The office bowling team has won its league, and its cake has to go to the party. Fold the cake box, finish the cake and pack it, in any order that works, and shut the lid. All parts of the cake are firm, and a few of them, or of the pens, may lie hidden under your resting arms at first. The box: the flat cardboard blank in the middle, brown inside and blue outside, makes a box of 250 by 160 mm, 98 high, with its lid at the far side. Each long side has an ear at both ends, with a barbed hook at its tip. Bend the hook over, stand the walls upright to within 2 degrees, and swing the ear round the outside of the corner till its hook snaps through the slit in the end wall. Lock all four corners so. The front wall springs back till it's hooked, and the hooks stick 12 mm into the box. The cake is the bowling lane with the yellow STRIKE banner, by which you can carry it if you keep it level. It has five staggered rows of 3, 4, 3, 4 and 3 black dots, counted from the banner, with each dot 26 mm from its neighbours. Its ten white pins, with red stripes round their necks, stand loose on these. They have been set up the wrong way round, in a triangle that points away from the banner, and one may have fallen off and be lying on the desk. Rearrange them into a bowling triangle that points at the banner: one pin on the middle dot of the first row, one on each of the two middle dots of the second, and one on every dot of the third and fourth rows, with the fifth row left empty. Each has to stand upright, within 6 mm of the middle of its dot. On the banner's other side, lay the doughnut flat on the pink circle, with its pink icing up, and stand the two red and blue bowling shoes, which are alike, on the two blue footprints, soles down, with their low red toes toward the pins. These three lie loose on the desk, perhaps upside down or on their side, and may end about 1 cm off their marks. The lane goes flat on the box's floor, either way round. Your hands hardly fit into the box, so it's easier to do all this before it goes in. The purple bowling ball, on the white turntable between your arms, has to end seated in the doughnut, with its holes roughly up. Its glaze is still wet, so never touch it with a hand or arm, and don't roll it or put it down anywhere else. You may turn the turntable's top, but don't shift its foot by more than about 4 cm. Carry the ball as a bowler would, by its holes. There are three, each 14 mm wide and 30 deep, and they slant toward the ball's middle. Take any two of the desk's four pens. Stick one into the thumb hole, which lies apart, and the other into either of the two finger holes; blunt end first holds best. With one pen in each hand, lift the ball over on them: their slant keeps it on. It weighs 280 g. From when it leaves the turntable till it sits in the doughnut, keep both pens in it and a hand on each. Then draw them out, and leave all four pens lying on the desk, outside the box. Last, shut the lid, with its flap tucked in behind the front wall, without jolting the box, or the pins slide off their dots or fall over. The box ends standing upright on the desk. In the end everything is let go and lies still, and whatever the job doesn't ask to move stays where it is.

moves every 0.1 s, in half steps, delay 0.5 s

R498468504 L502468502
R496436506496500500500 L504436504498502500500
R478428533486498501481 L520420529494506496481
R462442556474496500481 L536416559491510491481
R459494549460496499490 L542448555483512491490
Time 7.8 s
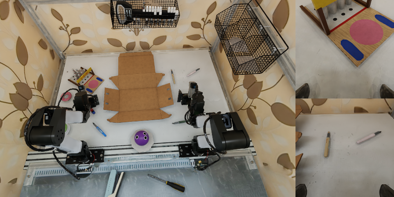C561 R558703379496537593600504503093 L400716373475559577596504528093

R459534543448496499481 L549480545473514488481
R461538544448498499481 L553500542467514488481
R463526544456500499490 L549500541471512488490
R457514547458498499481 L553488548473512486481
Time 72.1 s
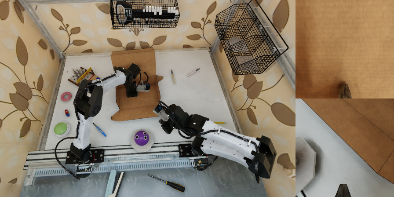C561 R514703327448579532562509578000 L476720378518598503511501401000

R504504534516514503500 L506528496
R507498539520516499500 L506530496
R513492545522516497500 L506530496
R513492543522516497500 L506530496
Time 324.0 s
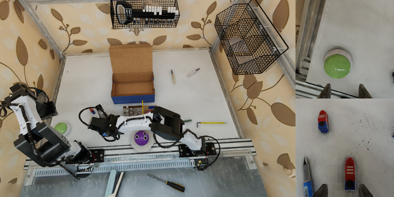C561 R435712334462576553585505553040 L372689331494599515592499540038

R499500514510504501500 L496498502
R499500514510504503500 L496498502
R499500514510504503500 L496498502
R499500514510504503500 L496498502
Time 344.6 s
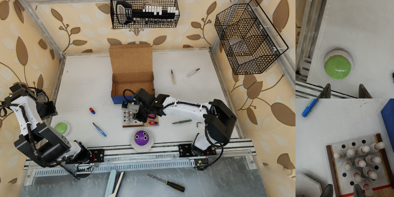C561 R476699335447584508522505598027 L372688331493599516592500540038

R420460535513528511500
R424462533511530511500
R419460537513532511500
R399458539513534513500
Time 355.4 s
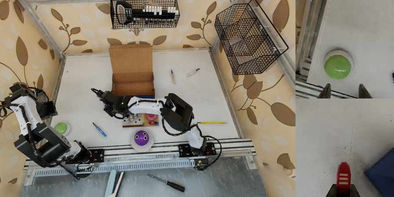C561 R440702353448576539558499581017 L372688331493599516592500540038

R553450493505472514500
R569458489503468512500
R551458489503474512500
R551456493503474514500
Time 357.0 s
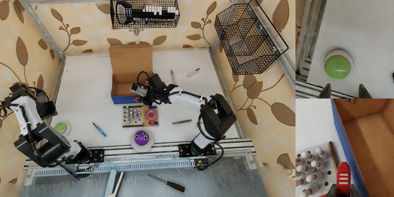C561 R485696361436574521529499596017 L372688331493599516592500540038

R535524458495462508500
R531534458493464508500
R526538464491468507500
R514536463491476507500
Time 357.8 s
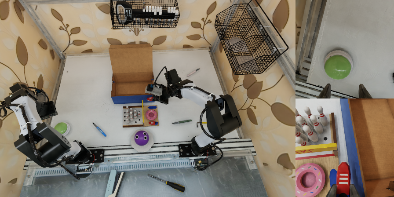C561 R504701363434574509509496600017 L372688331493599516592500540038

R491510477491492511500
R493510478491494509500
R493510478491494509500
R493506478491494509500
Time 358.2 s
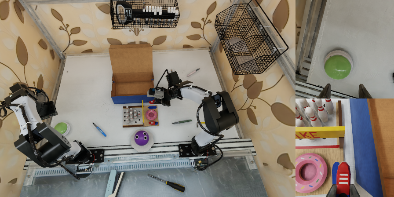C561 R506707361434575504502497600017 L372688331493599516592500540038

R493500478491494509500
R495496478491494509500
R496494476489494509500
R496496474489494509500
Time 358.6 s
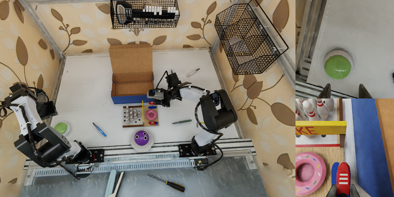C561 R506710361433575503501497600017 L372688331493599516592500540038

R496496474489494509500
R496496474489494509500
R496496474489494509500
R496496474487496509500
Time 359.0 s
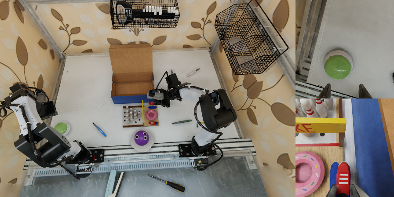C561 R505711361433574504501496600017 L372688331493599516592500540038

R496496474487496509500
R495494478489496507500
R495494480489496507500
R495494480492496505500
R497494482492496505500
R497496482492496505500
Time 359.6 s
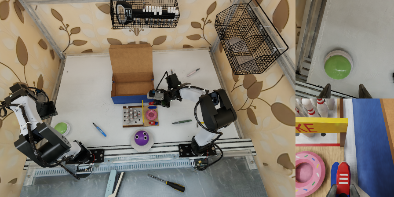C561 R505711361433574503500496600017 L372688331493599516592500540038

R497496482492496505500
R497494482492498505500
R497494482490498505500
R497494482490498505500
R497496482492496505500
R497494482492496505500
R497508482490498505500
R499518482490498505500
R499522482490498505500
R499520482492498505500
R495514486493496508500
R495512488495496508500
R495512488493496508500
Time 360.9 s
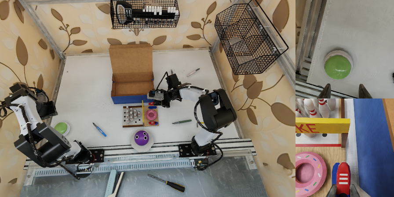C561 R505711360432574502500496600017 L372688331493599516592500540038

R495512486493498508500
R495510488493498508500
R495510486494498506500
R499510484492498503500
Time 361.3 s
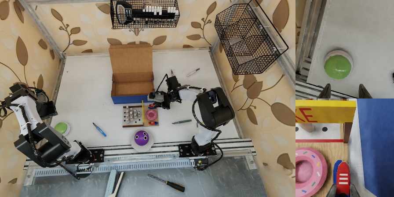C561 R506716360433574501500498600017 L372688331493599516592500540038

R501508482492498501500
R501508482492498501500
R503508482492498501500
R503508482490498501500
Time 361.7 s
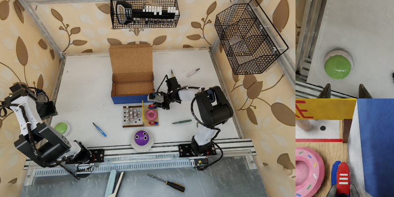C561 R505717360431573502499497600017 L372688331493599516592500540038

R503508482490498499500
R503508482490498499500
R503508482492498499500
R503508482492498499500
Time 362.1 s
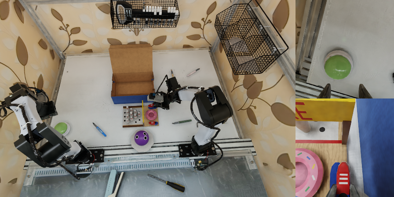C561 R505717360430572502499496600017 L372688331493599516592500540038

R503508482492498499500
R503508482490498499500
R503508482490498499500
R503508482490500499500
R501506486494500500500
R501504492
R501504492
R503504492
R501504492
R501504492
R501504490
R503506488494500500500
R503506486494500500500
R503506484492500499500
R503508482492500499500
R503508482490500499500
R503508482490500497500
R503508482490500497500
R503508482490500497500
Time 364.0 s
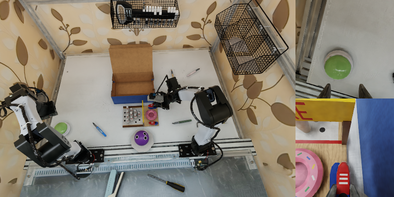C561 R505717360430571502499496600017 L372688331493599516592500540038

R505508482490500497500
R505508482490500497500
R505508482490500497500
R505508482490500497500
R505508482490500497500
R505508482490500497500
R503508484492500497500
R503508486492500499500
R505506486492500499500
R505508486492500499500
R503508486492500497500
R503508486494500498500
R503506488494500498500
R505508488494500498500
R505508488494500498500
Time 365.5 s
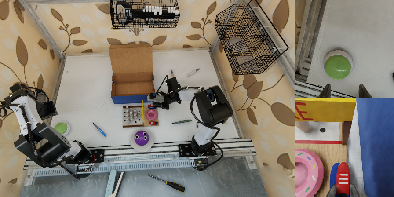C561 R505717360430571502499496600017 L372688331493599516592500540038

R505508488494500498500
R505508488494500498500
R505506488494500498500
R505506490494500498500
R505506490494500498500
R505506490494500498500
R505506490494500498500
R505506490494500498514
R505506492496500498511
R500504498498500500506
R495494510506500502500
R495496512506500502500
R495494512506500502500
R495494512506500502500
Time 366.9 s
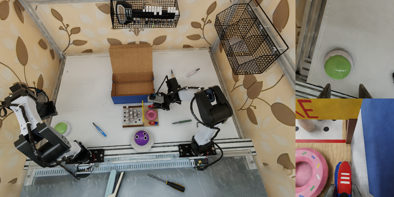C561 R505718358430572498498501600025 L372688331493599516592500540038

R495494512506500502500
R495494512506500502500
R495494512506500502500
R495494510506500502500
R495496510506500502500
R495496510
R497496508
R497496508
R497496508
R495496508
R495496508
R495496508
R497496508
R497496508
R497496508
R497470508
R497446508
R492440495502512494494
R487434489503524486494
R481444487505536482492
R483466477499542478494
R486484475496548476491
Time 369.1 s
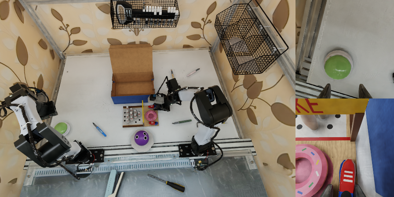C561 R506719357431572497498503600027 L372688331493599516592500540038

R483482481495552478494
R479476483497552482494
R477472484497554484500
R486474499501542490500
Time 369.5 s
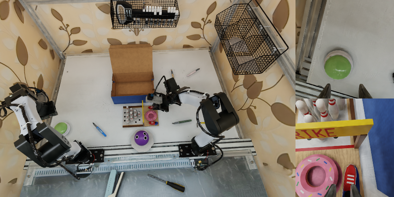C561 R504712353436577502506503600018 L372688331493599516592500540038

R486478501501538492495
R484476507504536496495
R476474504506532498500
R473470508508524503500
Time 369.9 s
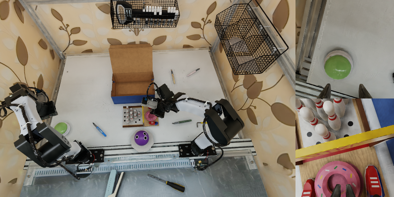C561 R501712345448585507525507597007 L372688331493599516592500540038

R487470521510520503500
R494470530512516501500
R496470532514512501500
R496470532516510501500
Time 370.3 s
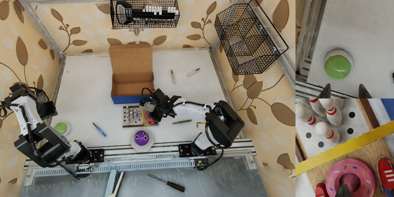C561 R500714341458590511540508591000 L372688331493599516592500540038

R496470532516508501500
R494470532516506501500
R490468529514506505500
R486466527514504507500
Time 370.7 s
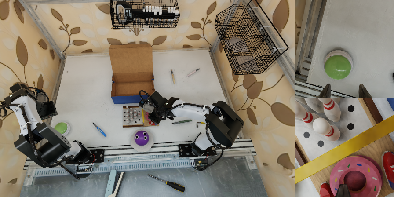C561 R501715339463592513547507588000 L372688331493599516592500540038

R484466525512504507500
R482466525512502507500
R482466525511502509500
R482466525511502509500
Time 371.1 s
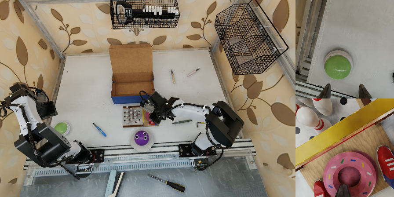C561 R503716340467593515549503587000 L372688331493599516592500540038

R480466525513502509500
R480466523513502509500
R480466525513502509500
R482466525511502509500
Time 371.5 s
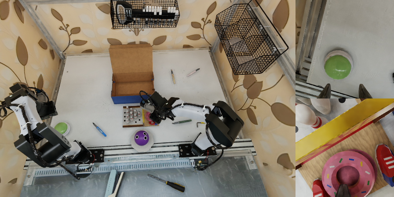C561 R503716340468593515549503587000 L372688331493599516592500540038

R480466525511502509500
R480466525511502509500
R480466523511502509500
R500500500500500500500
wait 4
R500498500
R500500500
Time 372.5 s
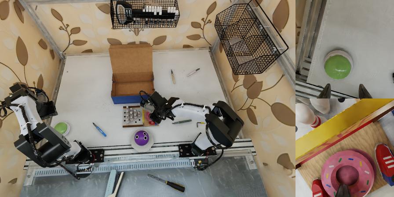C561 R503716340468594515549503587000 L372688331493599516592500540038

hold
hold
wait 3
R493488508504500502500
R489478513506502504500
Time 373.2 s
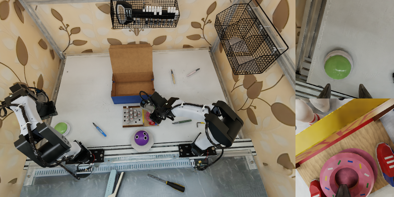C561 R504716340469594515549503587000 L372688331493599516592500540038

R485470519509502509500
R480460527513502511500
R480460525513502511500
R478462525513502511500
R478464525511502509500
R480466525511502509500
R480466525511502509500
R480466525511502509500
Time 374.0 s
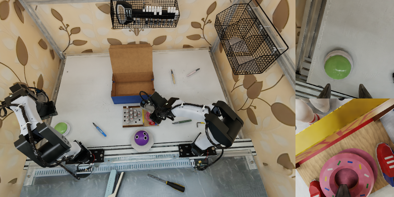C561 R504716340468594515549502587000 L372688331493599516592500540038

R480466525511502509500
R480466525511502509500
R483468521509502509500
R487478515508502507500
R491488507504502504500
R496496506
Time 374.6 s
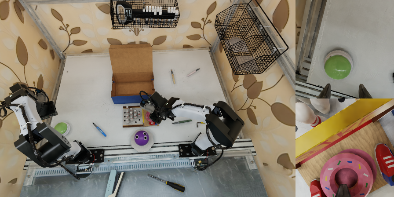C561 R503716341468593516549502587000 L372688331493599516592500540038

R496496506
R496496506
R494496504
R494496504
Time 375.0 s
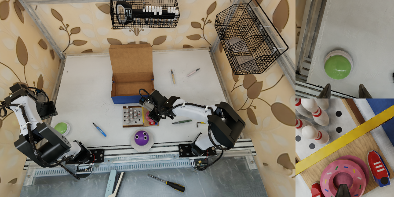C561 R502712343465592519550501587000 L372688331493599516592500540038

R496496504
R496496506
R496496504
R496496504
R496496504
R498506500
R500514496
R500522496
R504530494
R504534494
R502536496
R502534500
R504530504
R505526508
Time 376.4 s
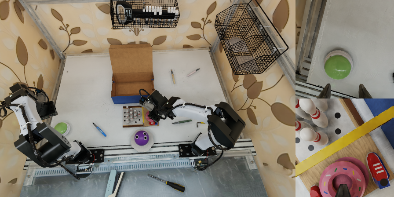C561 R501713343464591521550500586000 L372688331493599516592500540038

R505522508
R505520510
R503518512
R499514514
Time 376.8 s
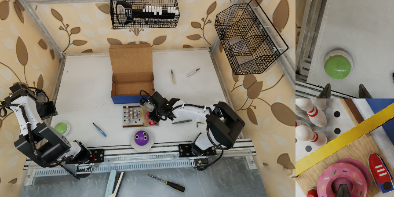C561 R501715343463590522550500586000 L372688331493599516592500540038

R497510514
R493508512
R494508506
R494510502
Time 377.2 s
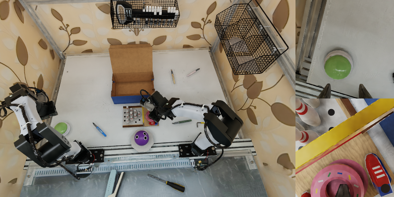C561 R502716345464591522552500586000 L372688331493599516592500540038

R494510500
R494510500
R494510500
R494510500
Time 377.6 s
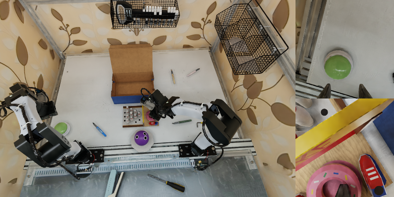C561 R502717347465591522552499585000 L372688331493599516592500540038

R494510500
R496508500
R498504500
hold
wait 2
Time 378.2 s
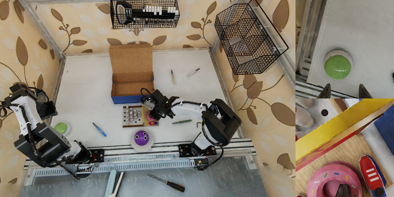C561 R502717347465591521551500586000 L372688331493599516592500540038

R498500504
R500500506
R499500508
R499500508
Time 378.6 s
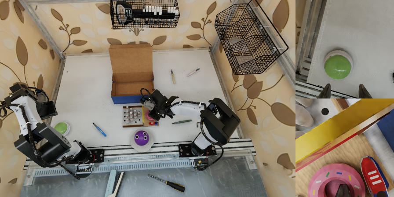C561 R502718347465591520551500586000 L372688331493599516592500540038

R500500506
hold
hold
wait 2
R500500496
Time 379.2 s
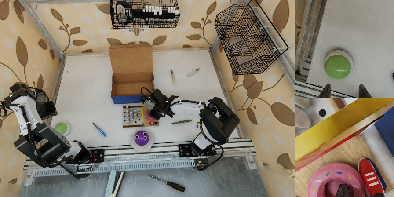C561 R502718348464591520551501586000 L372688331493599516592500540038

R499500490
R499500486
R501500482
R501500480
R504500474
R506502472
R510502473
R509502479
R511500485
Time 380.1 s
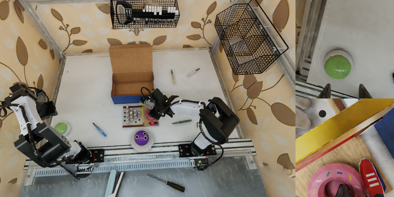C561 R502718348464591520550501587000 L372688331493599516592500540038

R511500489
R511500489
R511502489
R511502489
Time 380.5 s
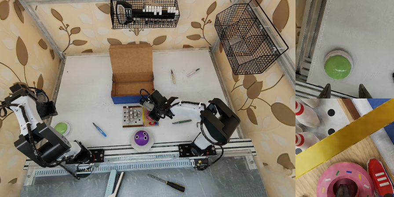C561 R501718345463591519549501587000 L372688331493599516592500540038

R509502491
R509502493
R509502493
R507502492
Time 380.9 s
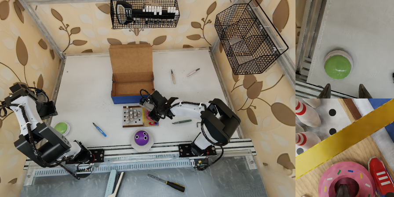C561 R501718345463591520550501587000 L372688331493599516592500540038

R507502492
R506502494
R506502494
R507502492
R507502492
R507502492
R507502492
R507502490
R507502488
R507504486
R507504486
R507504490
R507504492
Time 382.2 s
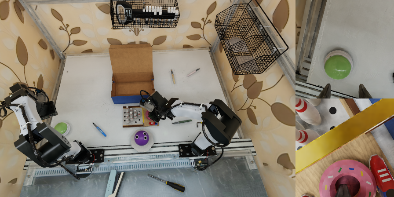C561 R501718344464591520550501586000 L372688331493599516592500540038

R506506494
R506506494
R506506494
R506506494
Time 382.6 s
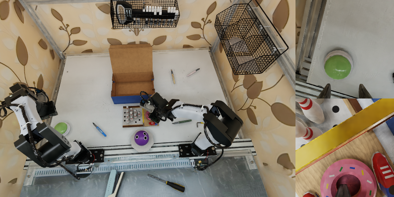C561 R501717343463591521550500586000 L372688331493599516592500540038

R506506494
R506506494
R506504494
R504504494
R504504494
R504504494
R504504496
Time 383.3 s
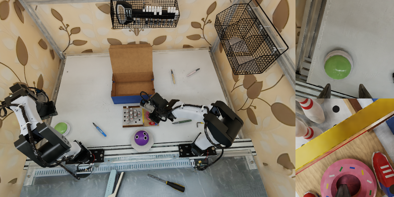C561 R502717343463590521551500586000 L372688331493599516592500540038

R504504496
R502502496
R502502496
R502502496
R504502496
R504502496
R502502496
R502500504
R499498510
R499486512
R497474514
R505466516502496500500
R513460523504492506500
R528466530507488511500
R534472534507484514500
R536486528507480514500
